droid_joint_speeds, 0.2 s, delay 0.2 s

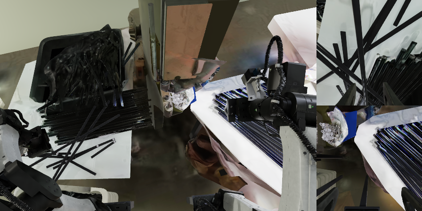R joints -13 78 98 -83 -6 -11, 281 -275 289, 44 0 -90, 0 -100 0, 94. L joints 41 103 81 -65 3 -76, 265 446 90, 7 0 -100, 89 45 6, 41. Camera 54 12 798, 45 -3 -89, -7 -100 0

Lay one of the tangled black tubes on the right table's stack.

[0.00, 0.00, 0.00, 0.00, 0.00, 0.00, 0.00, 0.01, 0.01, -0.01, 0.01, 0.00, 0.00, 0.56]
